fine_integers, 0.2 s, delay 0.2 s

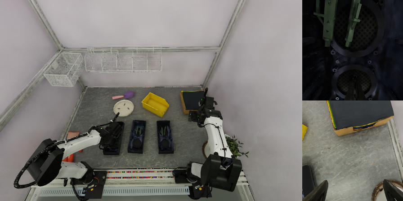R 304 -372 164, 47 -12 -88, -22 -98 1, 91. L 195 185 21, 17 1 -99, -2 -100 -1, 3. Camera -121 -68 877, 63 0 -78, -1 -100 -1
30367,-37181,16381,29636,-3239,7553,9103,19514,18487,2138,-31219,341,-2630,297

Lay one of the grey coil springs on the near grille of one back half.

30373,-37183,16393,29630,-3221,7572,9147,19935,18400,3960,-31196,233,-3000,2040
